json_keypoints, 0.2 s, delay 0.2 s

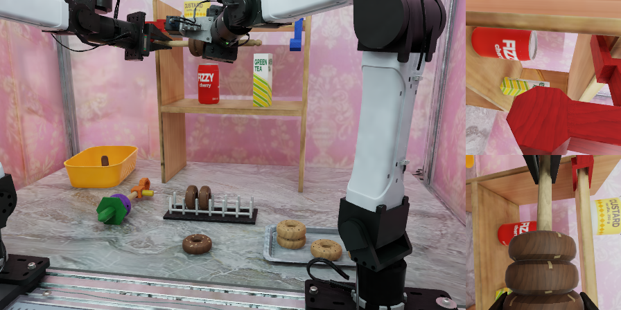R 380 0 379, 89 42 -19, 24 -7 97, 55. L 426 124 379, 76 -63 -16, 16 -6 99, 13. Camera -508 -185 358, 96 15 -25, 16 -99 0
{"right": {"points": [273.7, -50.8, 401.9, 371.1, 2.4, 343.0, 389.0, -2.7, 415.7]}, "left": {"points": [335.1, 199.4, 397.9, 429.1, 122.9, 395.0, 423.8, 124.9, 362.3]}}

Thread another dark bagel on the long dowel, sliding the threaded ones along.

{"right": {"points": [284.5, -20.8, 400.3, 383.1, 33.6, 348.2, 398.3, 27.7, 409.1]}, "left": {"points": [335.2, 199.5, 398.3, 428.2, 123.5, 389.1, 425.2, 124.8, 369.4]}}
